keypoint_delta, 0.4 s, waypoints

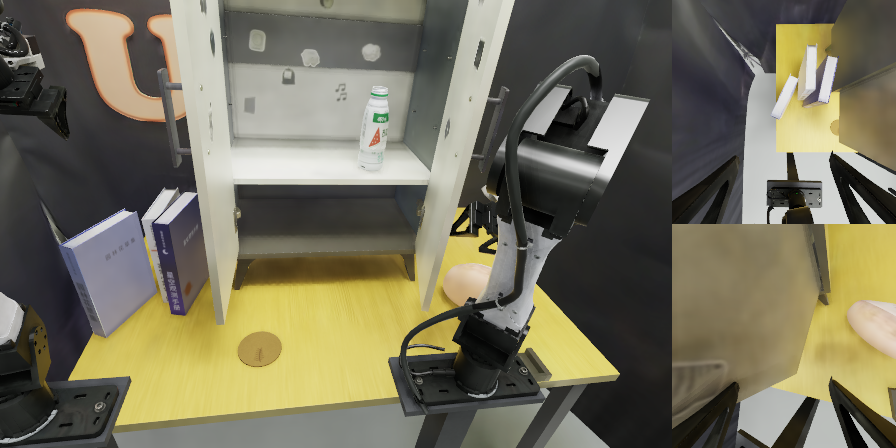R 290 377 593, -49 70 52, 86 47 17, 91. L -454 193 538, -7 89 45, 99 1 14, 92. Camera 683, 4 52 85, 100 -7 0

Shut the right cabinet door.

R439501500505481532510494515 L500500500
